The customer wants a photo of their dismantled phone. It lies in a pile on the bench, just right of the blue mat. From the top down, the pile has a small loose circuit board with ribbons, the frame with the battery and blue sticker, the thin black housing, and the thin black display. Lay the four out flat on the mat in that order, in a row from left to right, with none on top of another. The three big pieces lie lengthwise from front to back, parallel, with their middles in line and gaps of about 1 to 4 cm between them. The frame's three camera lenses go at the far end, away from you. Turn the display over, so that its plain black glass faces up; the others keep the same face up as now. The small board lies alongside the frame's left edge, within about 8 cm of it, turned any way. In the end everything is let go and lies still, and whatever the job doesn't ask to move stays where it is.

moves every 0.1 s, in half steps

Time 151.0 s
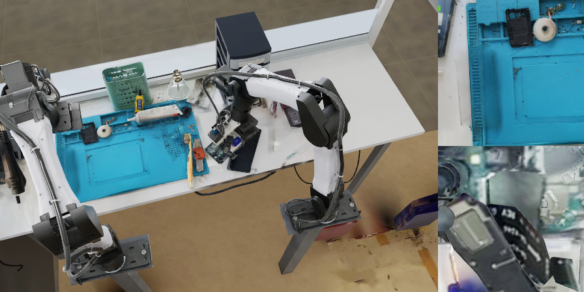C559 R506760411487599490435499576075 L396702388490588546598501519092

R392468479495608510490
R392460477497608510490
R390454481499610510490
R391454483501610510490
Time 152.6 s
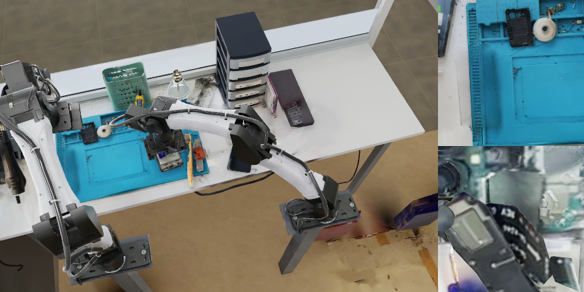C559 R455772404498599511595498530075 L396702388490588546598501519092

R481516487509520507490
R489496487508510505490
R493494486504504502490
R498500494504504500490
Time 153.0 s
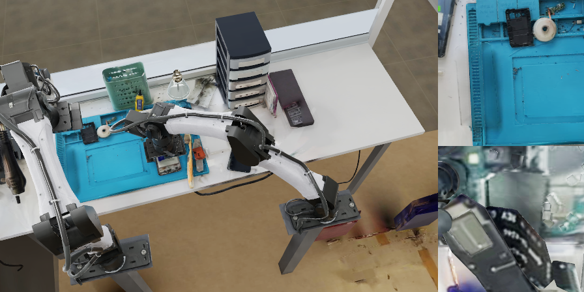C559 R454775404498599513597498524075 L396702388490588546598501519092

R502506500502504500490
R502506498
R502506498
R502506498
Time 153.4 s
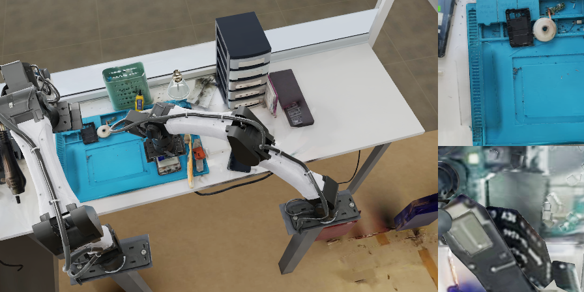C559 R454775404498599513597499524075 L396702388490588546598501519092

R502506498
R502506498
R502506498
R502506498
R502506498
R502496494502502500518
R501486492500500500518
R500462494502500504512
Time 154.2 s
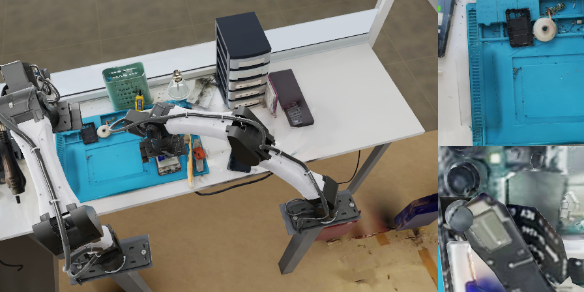C559 R452775403495599512597502524091 L396702388490588546598501519092

R502438500506500506500
R504426498509500507500
R502412498509500511500
R504374502511502513500 L519516507496500498500
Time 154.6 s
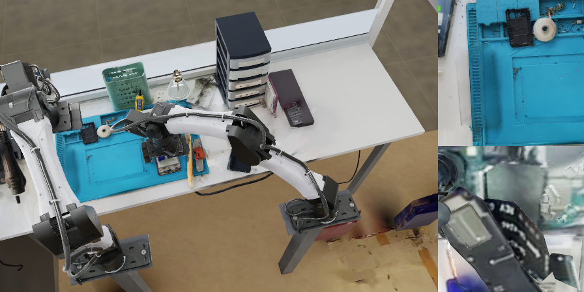C559 R455774403499599511597499524091 L396702388490588546598501519092

R510338505511504513500 L537534514492500497500
R549342519513514515500 L568566523482496495500
R582364528517522519500 L588586530478492494500
R633390533519532513500 L599602535471486492500
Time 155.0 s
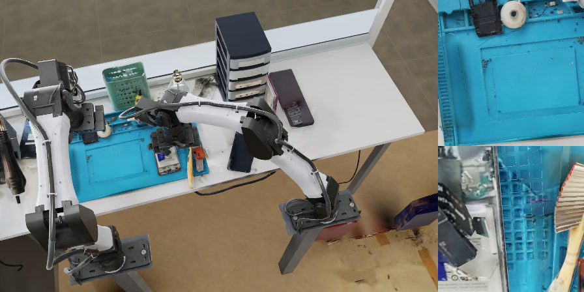C559 R467763406501599512599497517091 L410713392495593538599500513092

R651408536521536511500 L601610537469482492500
R659420535521538511500 L603612539470480494500
R659422535521538511500 L607612539472480494500
R653426536521536511500 L609600547475480492500
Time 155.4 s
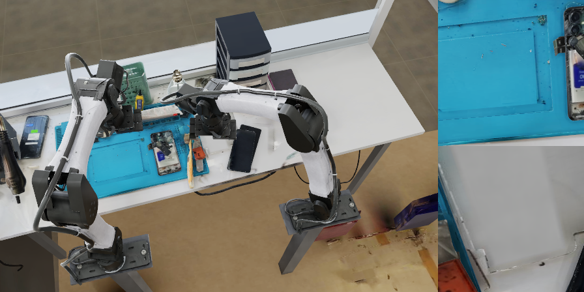C559 R492759411504599515600496498091 L427730399498598522599499515092

R645432536523534508500 L614590552479482489500
R616458528521526509500 L612590551479484489500
R592480524520520507500 L612586551481484489500
R553510510512510501500 L584590530483486491500
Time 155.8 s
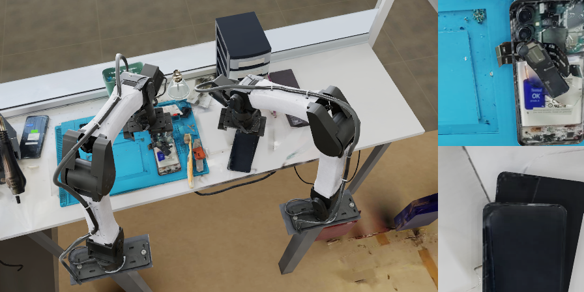C559 R516759417506598520598498479091 L446750407499600505598500520092

R526526502508504497500 L561594512483488493500
R504508500508498499500 L532572500490490495500
R500492500506498500500 L517562491492494497500
R496478502508498501500 L509538489494496498500
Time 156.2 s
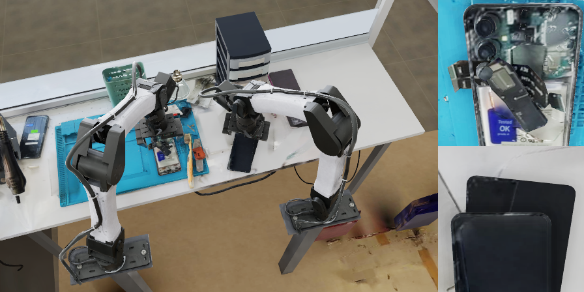C559 R518764416508598519597496477091 L451762408501600501597498524092

R494474504510498503500 L507520491
R494474504510498503500 L508512493
R496474502510498501500 L508510493
R496474502508498501500 L508510493
R496474502508498501500 L508510493
R496474502508498501500 L508510493
R494474502508498503500 L508510493
R494474502508498503500 L508510493
R494474502508498503500 L508510493
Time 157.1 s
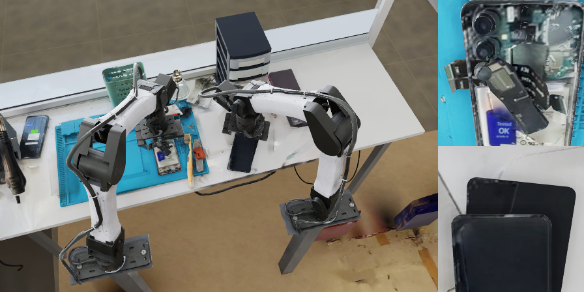C559 R518764416508598519597496477091 L452762408501600500597499524092

R494474502508498503500 L506508496
R494474502508498503500 L504506496
R494474502508498503500
R494474502508498503500
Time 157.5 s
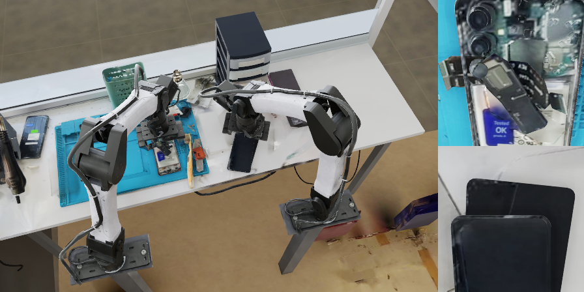C559 R518764417508598520597496477091 L452763407502600499597499524092

R494474502508498503500
R496476502506498504500
R496484500
R496488498
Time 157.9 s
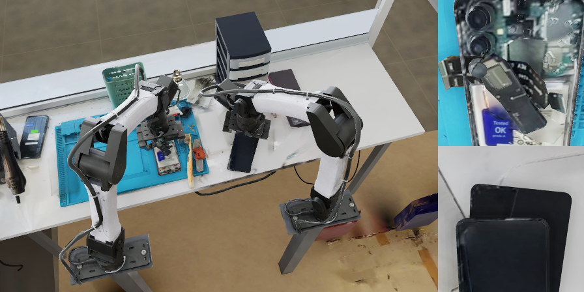C559 R518762417508597522597498477091 L452763407502600499597499524092

R496490498
R496490498
R496490498
R496490498
R496490498
R496490498
R496492500
R494496500
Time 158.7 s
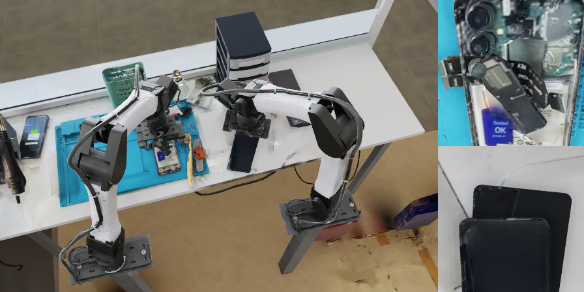C559 R518761417507597523597499477091 L452763407502600499597499524092

R494496500
R494496500
R489514491502496500489 L502516498
R483530483502494500489 L504532496
R487550479500494500494 L503548492
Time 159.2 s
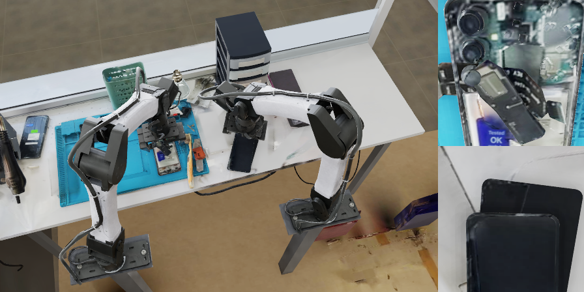C559 R516763416505597525598500480081 L453767407502600501597498524092

R495562482 L503554492
R501560488 L502550494
R503558490494500494500 L500540496
R505552490491502493500 L498528496496498500500
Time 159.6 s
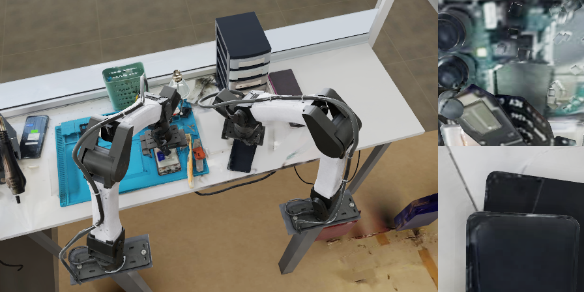C559 R515768416504597526598501481081 L453774407502600500597498524092

R507548487491502491500 L498522494494498502500
R511542491491504491500 L498518494494500502500
R516540495491506493500 L498520494494500502500
R514534497493506492500 L498520494494500502500
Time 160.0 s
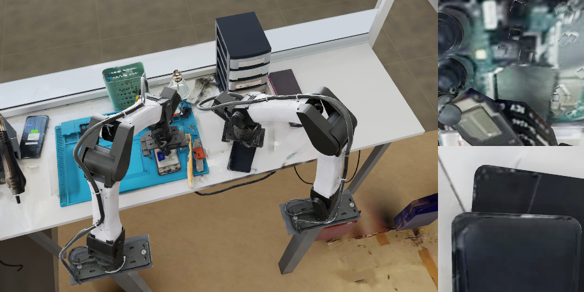C559 R516772415507597523598498481081 L453775406502600499597498524092

R512530495494504494500 L498520494494500502500
R510526495496504496500 L498520494494500502500
R510524495496504496500 L498520494494500502500
R510524495496504496500 L498520494494500502500
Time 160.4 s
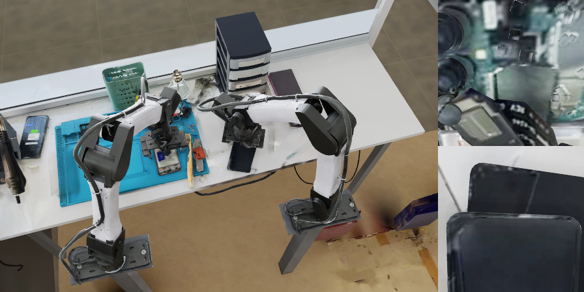C559 R516772415507597523598497481081 L453775406502600499597498524092

R508522497496504496500 L498520494494500502500
R508522497496504496500 L498520494494500502500
R508522497496504496500 L498520494494500502500
R508522497496504496500 L496520494494500502500
R508522495496504496500 L498520494494500502500
R508520497496504496500 L498520494494500502500
R508514497 L496520494494500502500
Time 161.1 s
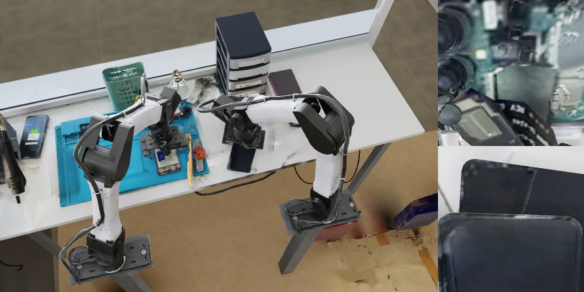C559 R517774415508597522598496480081 L453775406502600499597498524092

R506510500 L498520494494500502500
R506508500 L498520494494500502500
R506508500 L498520494494500502500
R506508500 L498520494494500502500
R504508500 L498520494494500502500
R504508500 L498520494494500502500
R504508500 L496520494494500502500
R504506500 L498520494494500502500
R504506500 L498520494494500502500
R504506500 L498520494494500502500
R504506500 L496520494494500502500
R504506500 L496520494494500502500
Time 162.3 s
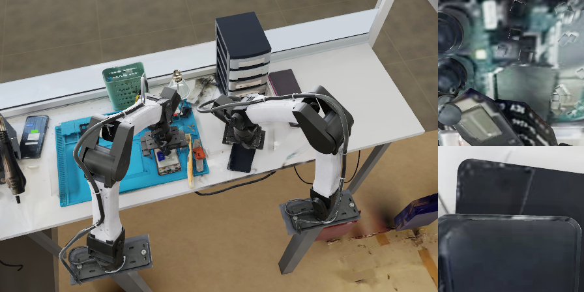C559 R517774415509597521598496479081 L453775406502600499597498524092

R504506500 L498520494494500502500
R502504500 L498520494494500502500
L498520494494500502500
L498520494494500502500
R500502500500500500494 L496520494494500502463
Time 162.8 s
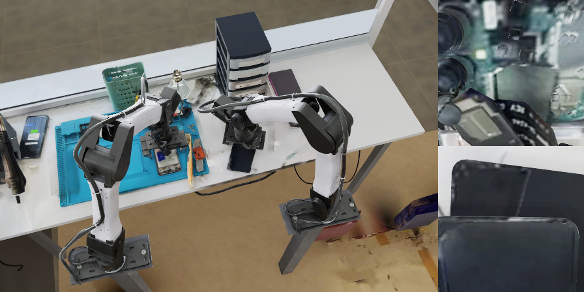C559 R517775415509597521598495479080 L453775406502600499597498524083

R500502500500500500494 L496520494494500502463
L493518492492500503482
L493516492492500505482
L493516492492500505482
L493516492494500502490
L494516494494500502490
L493516492492500505490
L493516492492500503490
L493516492494500502490
L493516492494500502490
L493516492492500503490
L493516492492500505490
L493516492494500502490
L493516492494500502490
L493516492492500503490
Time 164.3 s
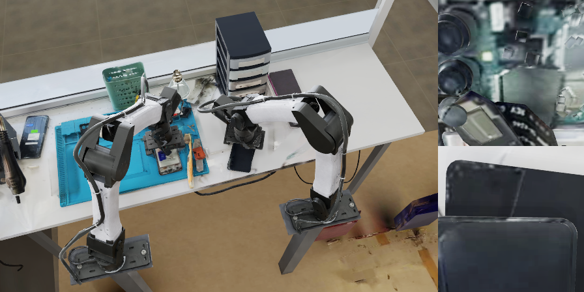C559 R517775415510597521598495479076 L454775407502600499597498524075

R500502498498500500479 L493516492492500503490
R500502498498500500479 L493516492494500502490
R500502496498500500487 L493516492494500502490
R500502496498500500487 L493516492492500503490
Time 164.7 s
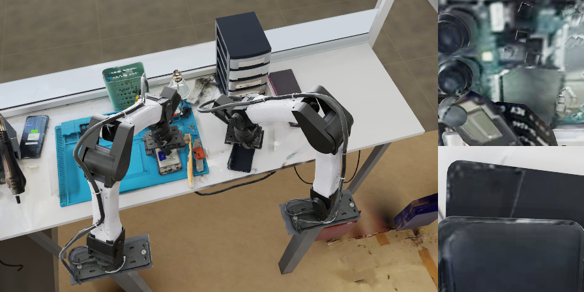C559 R517775415510597522598495479070 L454775407502600499597498524075

R500502496498500500487 L493516492492500503490
R500502496 L493516492494500502490
R500502496 L493516492494500502490
R500502496 L493516492492500505490
R500502496 L493516492492500503490
R500502496 L493516492494500502490
R500502496 L493516492494500502490
L493516492492500505490
L493516492492500505490
L493516492494500502490
L494516494494500502490
L493516492492500503490
R498476496504500506490 L498486500502500500490
R496450496509500509490 L503456508512500495490
R496436496513500513490 L503442508516500495490
R490424505517500517490 L501430508520500493490
R478404507513496509490 L477412512514498495490
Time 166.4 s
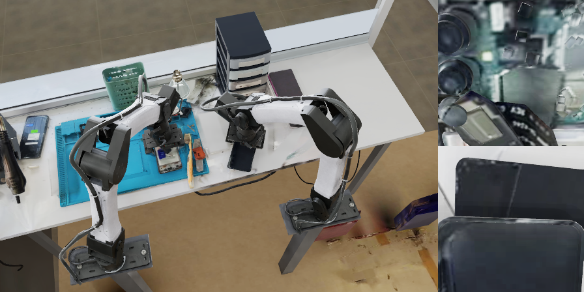C559 R518771414505597523597500477069 L454772407504600503597496524075

R466392504504492498490 L453402511506496500490
R402398509506480502490 L406430496504498502490
R347418514511470509490 L367456493510500499490
R326460500509464507490 L338472473510504501490
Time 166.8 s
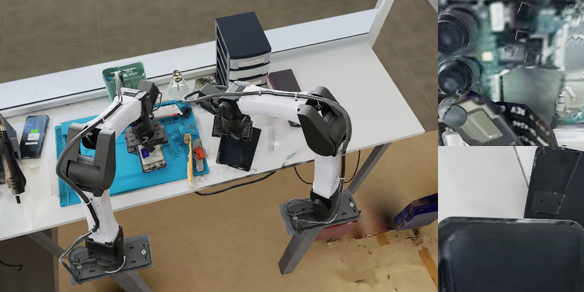C559 R503759412506598521599497488069 L438765403503600499595497530075

R323482494509462507490 L333484463506510504490
R321488494509460509490 L343486467508514505490
R323488492509458509490 L352484470508516505490
R329486494509458509490 L378510476504518506490
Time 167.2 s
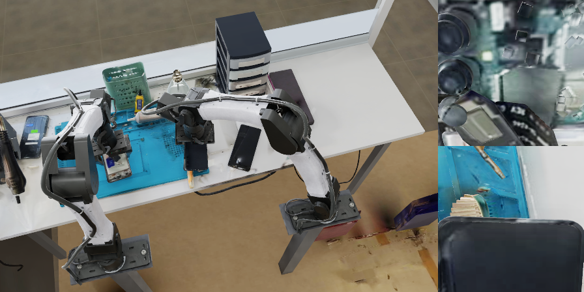C559 R475763410500598521600499506069 L413766396503600499595497531075

R333486493509458507490 L402536481500518504490
R362500499509464507490 L441542486498516504490
R386514504511472509490 L465542490496512502490
R426514509511480507490 L483528493496510502490
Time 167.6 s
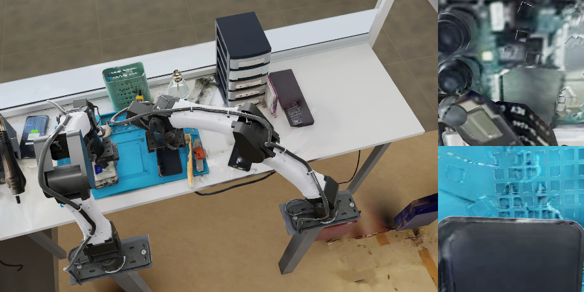C559 R454770409495598521598501521069 L405774394503600498596497526075

R447508514511486507490 L486516495496506502490
R467494510508490505490 L492508497496506502490
R474486508508492505490 L496508498496506502490
R493494511506494502490 L496508498498506502490
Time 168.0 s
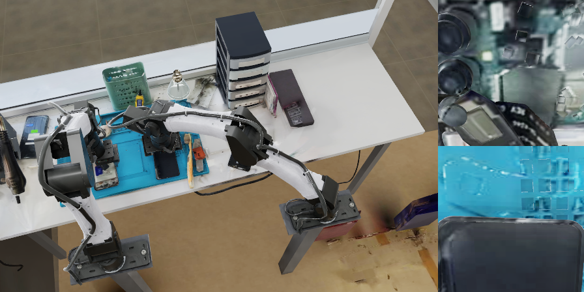C559 R451775410496598520597500522069 L405775394503600497597497525075

R507508516504496496490 L494508498498506502490
R507508516504496496490 L492508499496504502490
R505508510504494496490 L492508499
R505508510504494496490 L492508499
R505508510504494496490 L492506499
R505508510504494496490 L492508499
R505508510504494496490 L492508499
R505508510504496496490 L492508499
R503508510504496496490 L492508499
R502496500502498498524 L496502498498502500518
R501486490500500500524 L500496500500500500518
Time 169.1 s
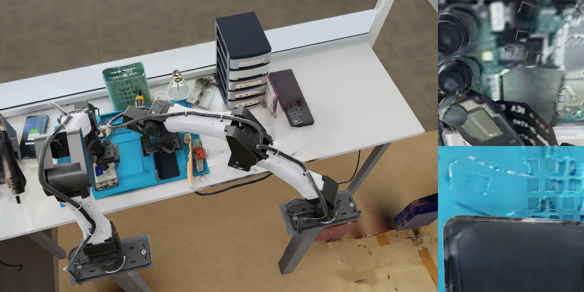C559 R450774409494598520597501523083 L405775394504600497597497525084

R500460494504500504516 L498478506508500501513
R506436502506502506500 L495460508514500505500
R506424502507502508500 L493446509520500507500
R502410504509500513500 L493438509522500506500
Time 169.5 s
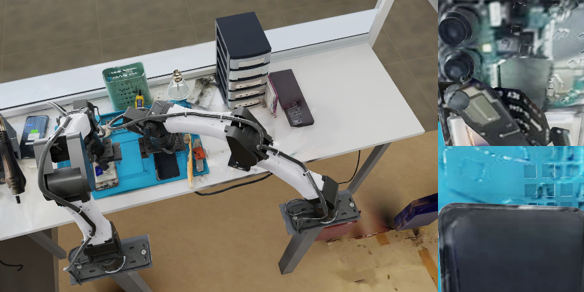C559 R452774408496598519598500522091 L405771394503600502597497525091

R505392508507502512500 L485436511508486503500
R509378509504504506500 L477436514492470499500
R547368513503514510500 L470430530494444498500
R580380521503524518500 L467432544504424502500
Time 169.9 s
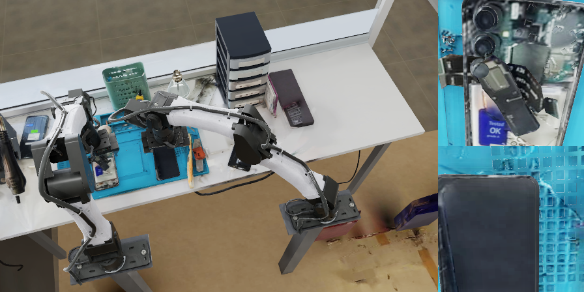C559 R459764406500599516598497519091 L404762396503600499592497539091

R635408517495536512500 L470446534506418504500
R654410520495542516500 L472458528506422502500
R660420517493544517500 L477492514502440502500
R661434511491544513500 L482520501498456500500
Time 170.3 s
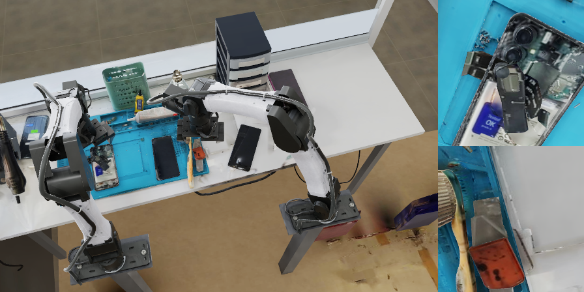C559 R483758408502600509600499499091 L403758399503600501576497565091

R657446507491542511500 L492520499496474500500
R653452504491540509500 L498514496496488500500
R617472508497532510500 L498504498498494502500
R587494512501526512500 L496498498
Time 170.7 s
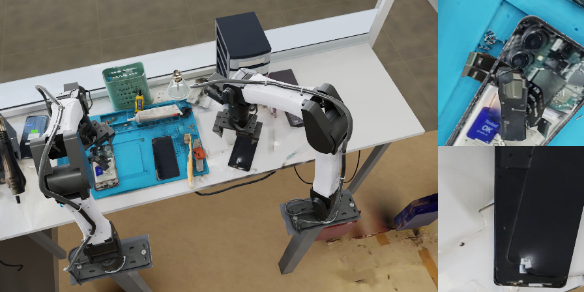C559 R512756408502600498596497472091 L403761399503600500570498572091

R547522509501514508500 L494498498
R522538506500504502500 L494498498
R504516506 L494498498
R501500508 L494498498
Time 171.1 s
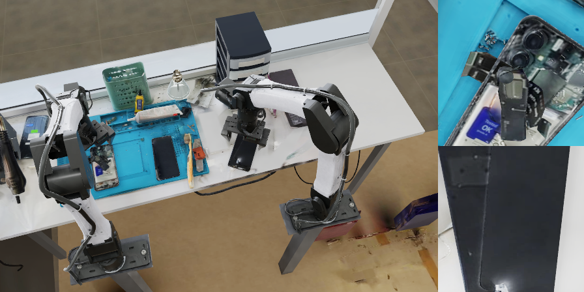C559 R516763407501600495595497468091 L403761399503600500569498572091

R499488512506498502500 L494498498
R499486514506498502500 L496498498
R499486514506498502500 L496498498
R499486514506498502500
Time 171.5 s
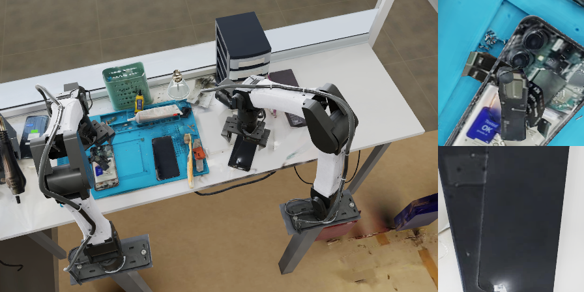C559 R516763407502600495595497468091 L403761399503600500569498572091

R499484514508498501500
R499484514508498501500
R499484514508498501500
R499484514508498501500
R499484514508498501500
R499484514508498501500
R499484514508498501500
R497484512506498502500
R497484512506498504500
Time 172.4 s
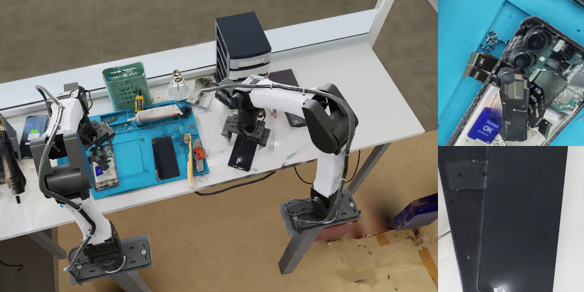C559 R517763408502600496595497468091 L403761399502600500569498572091

R497486508504498504500
R496488506
R496488504
R496488504
R496488504
R496488504
R496488504
R496488504
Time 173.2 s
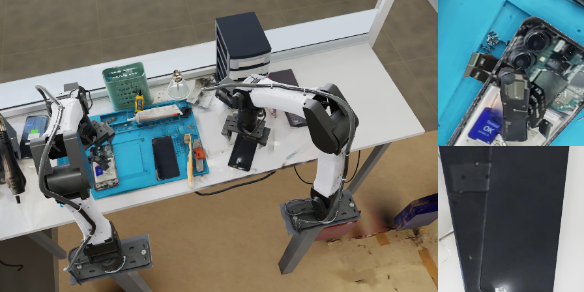C559 R517762408502600497595497468091 L403761399502600500569498572091

R496490504
R498496502
hold
hold
